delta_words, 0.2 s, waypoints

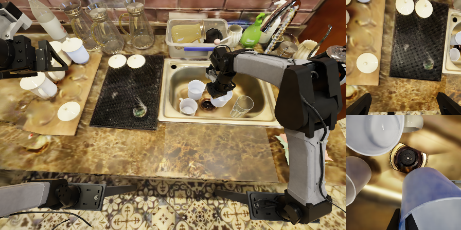R 194 595 382, -1 100 6, 94 -1 33, 8. L -337 283 272, 11 90 42, 99 -14 4, 92. Camera 734, -2 90 43, 100 2 0

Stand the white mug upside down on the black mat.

R left 31 up 60 away 4 tipaway 8 cw 1 tipleft 5 close 8 L right 31 down 14 away 16 tipnear 3 ccw 1 tipright 7
